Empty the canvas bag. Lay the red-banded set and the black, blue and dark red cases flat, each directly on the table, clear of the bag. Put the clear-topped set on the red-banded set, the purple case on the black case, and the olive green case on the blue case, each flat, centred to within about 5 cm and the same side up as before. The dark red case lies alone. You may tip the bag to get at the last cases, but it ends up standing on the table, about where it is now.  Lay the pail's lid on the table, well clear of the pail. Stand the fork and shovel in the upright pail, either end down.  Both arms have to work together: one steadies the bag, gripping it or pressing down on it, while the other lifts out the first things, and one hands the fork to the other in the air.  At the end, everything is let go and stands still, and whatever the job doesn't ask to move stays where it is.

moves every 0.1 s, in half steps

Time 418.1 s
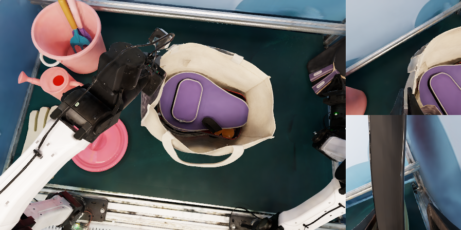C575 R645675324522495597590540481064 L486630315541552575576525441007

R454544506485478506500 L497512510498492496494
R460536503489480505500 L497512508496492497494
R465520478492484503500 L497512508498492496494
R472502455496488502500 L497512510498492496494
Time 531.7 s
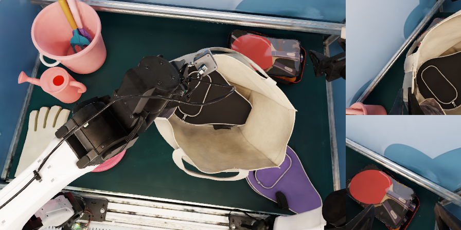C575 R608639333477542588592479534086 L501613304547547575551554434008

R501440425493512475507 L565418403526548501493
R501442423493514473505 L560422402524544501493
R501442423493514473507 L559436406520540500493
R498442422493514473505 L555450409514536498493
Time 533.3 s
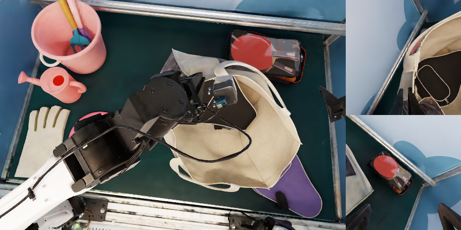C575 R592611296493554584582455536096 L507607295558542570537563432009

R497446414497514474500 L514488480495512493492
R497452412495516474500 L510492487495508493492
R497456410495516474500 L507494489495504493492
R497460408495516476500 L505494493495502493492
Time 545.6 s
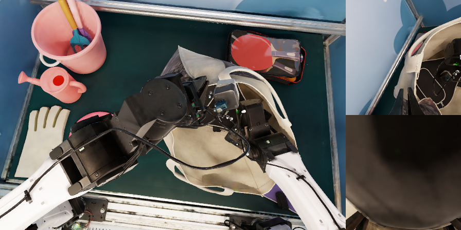C575 R557678289516586548551451571096 L509606293563541566536560429008

R501502496
R501502494
R501502494498500498460
R501502496498500498460
R501502496500500498460
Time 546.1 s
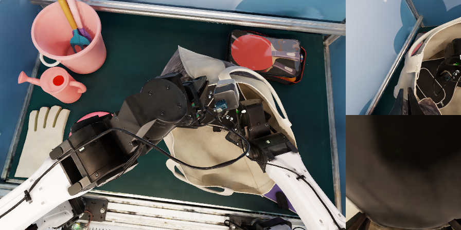C575 R557678289517586548551451571091 L509606293563541566536560429008

R501502496500500498460
R501502496498500498460
R500482482
R498460468
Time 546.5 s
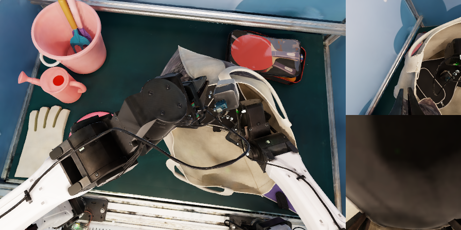C575 R557678288517586548551451571091 L509606293563541566536560429008

R497444458
R497436456
R494454468
R499478478
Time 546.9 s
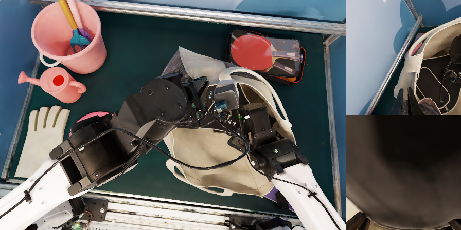C575 R556670284517586548550450571090 L509606292563541566536560428008

R503490488
R503494492
R501492494
R500492496
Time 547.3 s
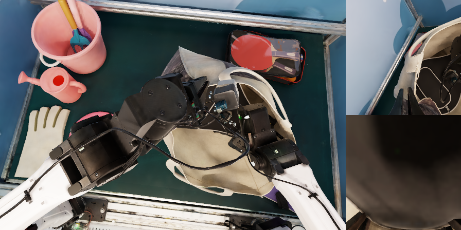C575 R557670283518587547550451571090 L509606292563541566536560428008

R498492498
R498492500
R500492500
R500494502
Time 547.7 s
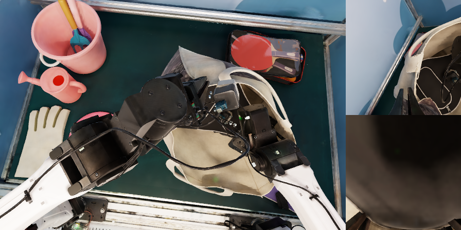C575 R557670282517587547550451571090 L509606292563541566536560428008

R500494502
R499496504
R500498504
R500498504
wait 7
R499472488502502500490 L501500512496500502493
R499446474504504500490 L505500524492500503493
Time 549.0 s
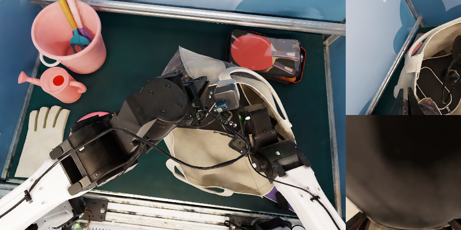C575 R556668282517586548551451571090 L509606293563542566535560428008

R501440472502506498490 L505500526492500503493
R510434463497510492490 L504502530492498503493
R521440457488514485490 L504502532492498503493
R526442450481516480490 L504502536490496503493
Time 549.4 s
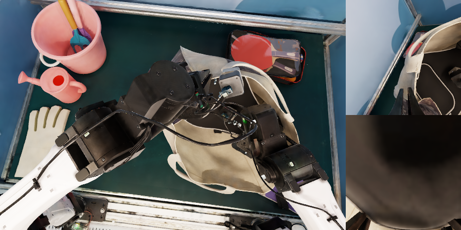C575 R556654280521583551551446567090 L511606297562546563534557425008

R526440450478516470490 L503504538490496503493
R527438454477518461490 L500504536490496503493
R526450463482518450490 L497504527492496501493
R526462467487516445490 L496502517496496500493
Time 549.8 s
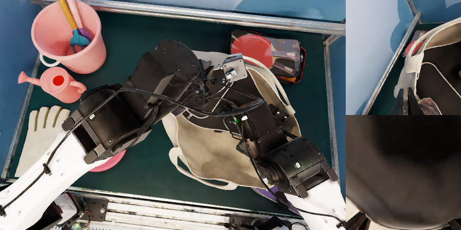C575 R557641277538580547544440567090 L512606301562549561534554423008

R528478464493512440490 L495502509
R530486464496508438490 L497500506
R530484468502504437490 L497500506
R527478475508500437490 L497500506
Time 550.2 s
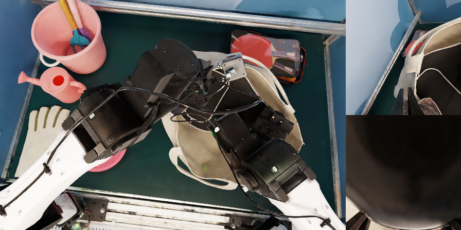C575 R557636274555566551529428562090 L512606301561549561534553423008

R526476479513494438490 L497500506
R524474481513488438490 L497500506
R524466479511482438490 L499498506
R523452477511478440490 L499498504
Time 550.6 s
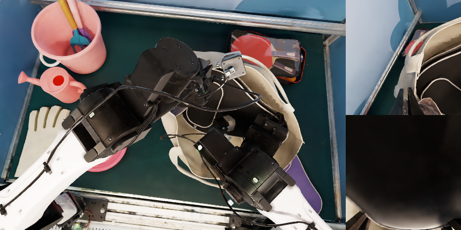C575 R557634272564549559509418557090 L511606301561550562535553423008

R523432473505472445490
R520420469502470447490
R515438476497476458490
R515440476491476463490
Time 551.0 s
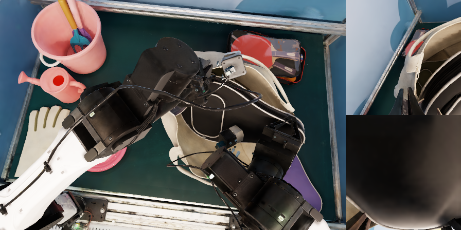C575 R560621267561532572486414549090 L511607302561550562535553423008

R511440478488476467490
R508448483487478473490
R512448482489480475490
R516454484487480473490
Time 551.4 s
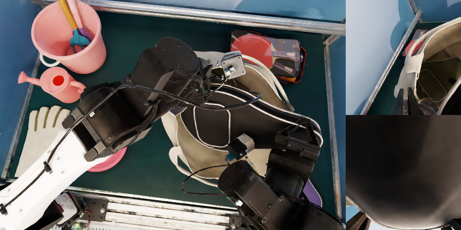C575 R562611264555529578475416548090 L511607302561550562535553423008

R515464488486478471490
R515470492486478471490
R516476496489478479490
R510482503492478483490
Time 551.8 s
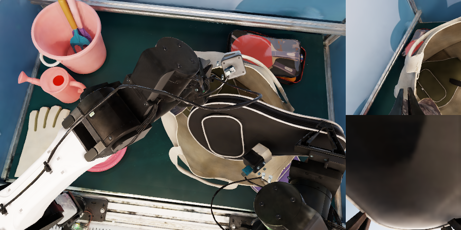C575 R567603260549525584466417544090 L511607302561550562535553423008

R509484507495476489490
R507478511497472494490
R514466512504472503490
R516456512511472509490
